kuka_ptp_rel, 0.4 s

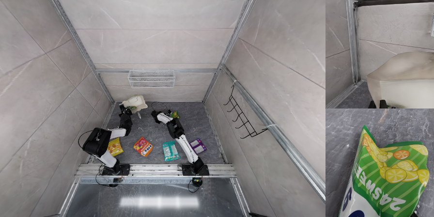R joints 36 152 122 -60 57 89, 486 -130 17, 48 -69 -54, -81 -58 2, 56. L joints -15 97 39 63 -41 3, 450 298 243, 89 44 8, 44 -90 2, 3. Camera -118 -56 906, 64 0 -77, 0 -100 0

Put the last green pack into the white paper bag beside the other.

R: PTP_REL {A1 0.30, A2 -6.41, A3 -5.94, A4 -1.20, A5 -0.02, A6 0.58}
R: GRIP(50.7)
L: GRIP(0.0)
